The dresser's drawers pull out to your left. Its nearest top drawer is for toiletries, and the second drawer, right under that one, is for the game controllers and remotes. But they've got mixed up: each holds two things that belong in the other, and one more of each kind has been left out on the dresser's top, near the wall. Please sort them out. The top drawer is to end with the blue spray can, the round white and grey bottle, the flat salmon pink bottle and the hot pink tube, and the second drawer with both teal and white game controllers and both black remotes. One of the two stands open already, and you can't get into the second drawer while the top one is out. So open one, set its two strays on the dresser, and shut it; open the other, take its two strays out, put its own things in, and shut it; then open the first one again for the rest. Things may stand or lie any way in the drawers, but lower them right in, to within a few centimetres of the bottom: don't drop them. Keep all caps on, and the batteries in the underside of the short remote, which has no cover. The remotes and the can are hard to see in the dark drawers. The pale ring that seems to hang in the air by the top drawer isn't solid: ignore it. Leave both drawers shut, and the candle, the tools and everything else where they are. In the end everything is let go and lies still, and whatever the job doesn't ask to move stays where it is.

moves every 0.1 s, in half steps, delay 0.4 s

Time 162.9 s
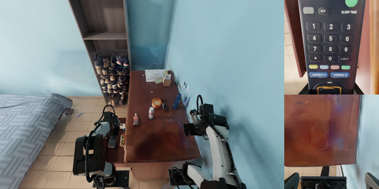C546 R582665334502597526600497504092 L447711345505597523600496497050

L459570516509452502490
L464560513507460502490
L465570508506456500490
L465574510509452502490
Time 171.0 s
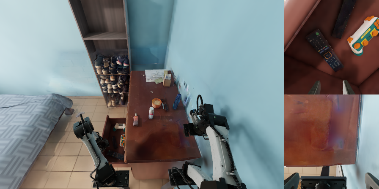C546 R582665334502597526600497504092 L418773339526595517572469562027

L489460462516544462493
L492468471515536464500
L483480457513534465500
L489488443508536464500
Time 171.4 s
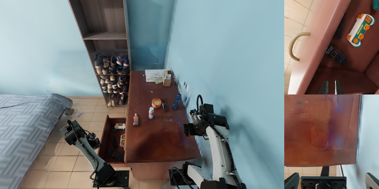C546 R582665334502597526600497504092 L405765338539591517580458543005

L487494443507534467500
L483504436507532469500
L483510430506532469500
L483516434506532469500
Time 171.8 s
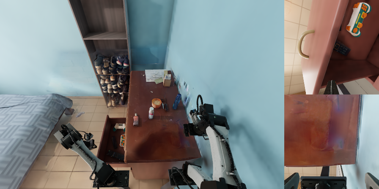C546 R582665334502597526600497504092 L397764334550586512581449528000

L500530435506530471500
L518536441507526473500
L528536446505522474500
L527528457506518477500
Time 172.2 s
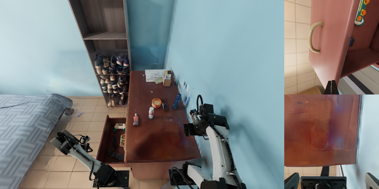C546 R582665334502597526600497504092 L388770326557582507580442516000

L529520471505512480500
L534510482505508482500
L536506489504506484500
L535504492504504484500
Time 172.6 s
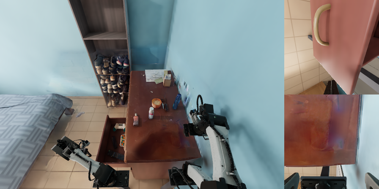C546 R582665334502597526600497504092 L387779319563578501578437507000

L534504494504502484500
L533508492504502484500
L532508495504502486500
L528504496505502488500
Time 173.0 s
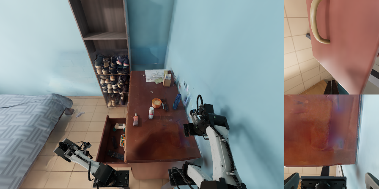C546 R582665334502597526600497504092 L389782317565576499576435505000

L525502499505502488500
L523500500505502488500
L523500500505502490500
L521494500505502490500
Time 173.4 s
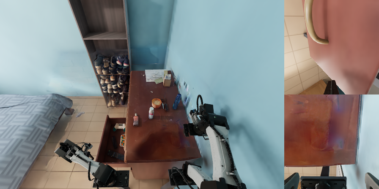C546 R582665334502597526600497504092 L391785316567575498575434506000

L518492503507502489500
L518492503507502489500
L518492503505500490500
L518492503505500490500
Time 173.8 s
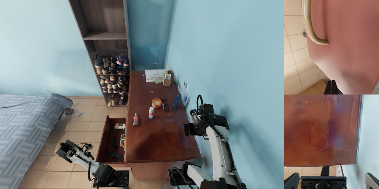C546 R582665334502597526600497504092 L392786316567574498574433506000

L515490502503498491500
L515492502503498491500
L511494501502498493500
L505496503
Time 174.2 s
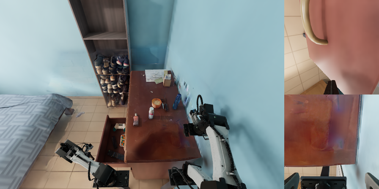C546 R582665334502597526600497504092 L393786315568574498574432503000

hold
L494498502
L496500501
hold
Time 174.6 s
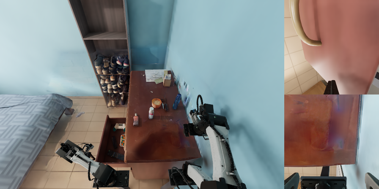C546 R582665334502597526600497504092 L395785315571571499571429503000

hold
L508500500499498498500
L521500500500498494500
L529500500499500490500
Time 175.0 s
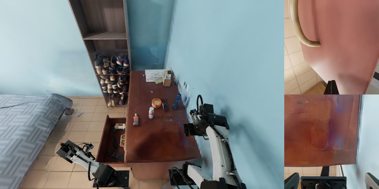C546 R582665334502597526600497504092 L395785316571571499571429503000

L535500500499500488500
L542500500499500482500
L546500501497500476500
L552498501497498470500
L553490503499498467500
L570480502496498459500
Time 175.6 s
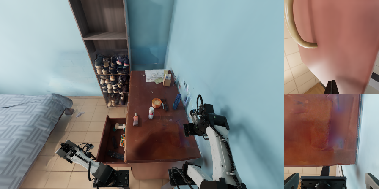C546 R582665334502597526600497504092 L397785316573568500568427504000

L584476500493496454500
L593472498490496453500
L603468497490496451500
L611466494487496450500
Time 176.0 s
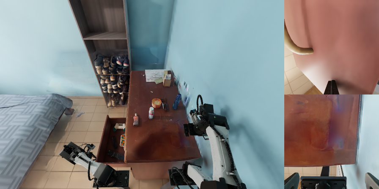C546 R582665334502597526600497504092 L399787317577563502563423503000

L615464495487494448500
L617462495486494446500
L614462498486494446500
L616460497486494444500
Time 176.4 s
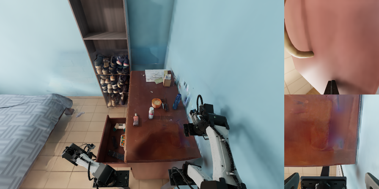C546 R582665334502597526600497504092 L400787318579561503561421502000

L619458494484496444500
L622456489484498444500
L621456487484498444500
L626460490486496444500
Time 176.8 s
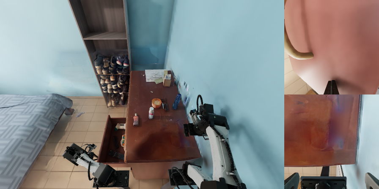C546 R582665334502597526600497504092 L404788319582557505557418503000

L634464488486498444500
L649468487487498441500
L661472486487498441500
L640472486487498448500
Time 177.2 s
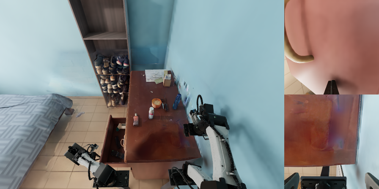C546 R582665334502597526600497504092 L410788319585552505552414502000

L643470483486498452500
L644470480485498456500
L635470477487500462500
L634464473486506467500
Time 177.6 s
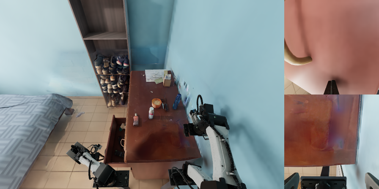C546 R582665334502597526600497504092 L421788319591541505541409501000

L629462470486508473500
L615460472485510477500
L613462473486508481500
L614466475485506484500
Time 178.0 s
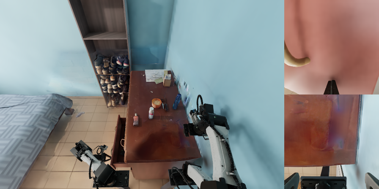C546 R582665334502597526600497504092 L438788319595530509530405503000

L605468475483506484500
L609468474481506485500
L614470475481504485500
L590470473481502487500
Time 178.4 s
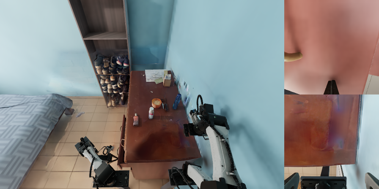C546 R582665334502597526600497504092 L452785318597525506525403502000

L582472474480502487500
L577474477480500489500
L568480484485500492500
L566482485486500494500
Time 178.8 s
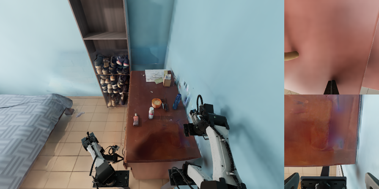C546 R582665334502597526600497504092 L465784317597523503523403501000

L559478481485500490500
L558476477482498489500
L570466467475492480500
L577456456469488474500
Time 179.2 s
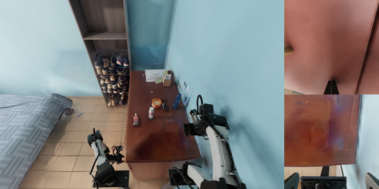C546 R582665334502597526600497504092 L473783316598521502521402504000

L500500500500500500500
L500500500500500500500
L495504504
hold
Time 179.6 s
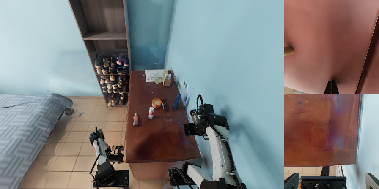C546 R582665334502597526600497504092 L474784317598522501522403504000

hold
L505494494
L505494494
L503496495
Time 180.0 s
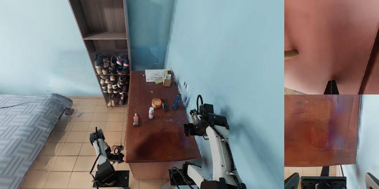C546 R582665334502597526600497504092 L473785318597522501522403503000

L503496495
L487494483498508499500
L473490471498514499500
L446484480499510504500
